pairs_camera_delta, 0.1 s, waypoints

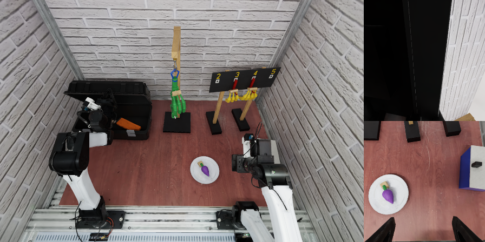R 259 170 754, 0 6 100, 100 2 0, 77. L -364 -150 891, 0 -95 31, 1 -31 -95, 10. Camera 904, 1 -62 -79

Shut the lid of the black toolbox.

R: position x=+0 y=+1 z=+0 rotation rx=-0.3 ry=-0.1 rz=+0.1 grip=+1 | L: position x=-1 y=+30 z=+10 rotation rx=-5.0 ry=+0.2 rz=+0.5 grip=-7
